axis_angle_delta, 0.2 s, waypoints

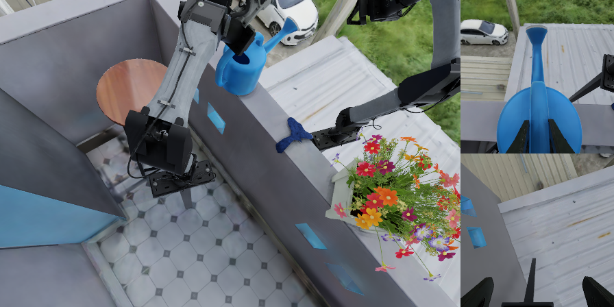R 273 -353 302, 46 -1 -89, -1 -100 0, 92. L 252 50 313, 30 -73 -62, -93 -38 0, 21. Camera -194 317 777, 28 -23 -93, -31 -94 14

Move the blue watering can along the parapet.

right position: 0.0 0.0 0.0
left position: 0.2 -0.1 1.9; rotation: 0.42 0.89 -0.17 0.7; gripper: 1.0
